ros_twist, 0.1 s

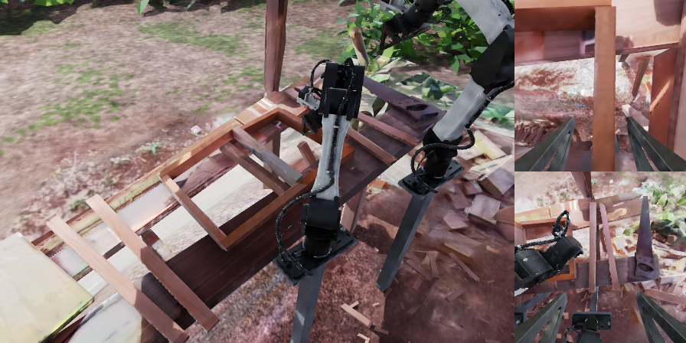R 273 -273 312, 46 1 -89, 2 -100 0, 94. L 391 -96 1, 45 14 -88, 15 -98 -8, 71. Camera -363 667 814, 59 -42 -69, -58 -82 0

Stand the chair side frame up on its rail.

right_twist: {linear: {x: 0.000, y: 0.000, z: 0.000}, angular: {x: 0.00, y: 0.00, z: 0.00}}
right_gripper: {position: 0.094}
left_twist: {linear: {x: -0.001, y: -0.001, z: -0.030}, angular: {x: 0.00, y: 0.00, z: 0.00}}
left_gripper: {position: 0.070}
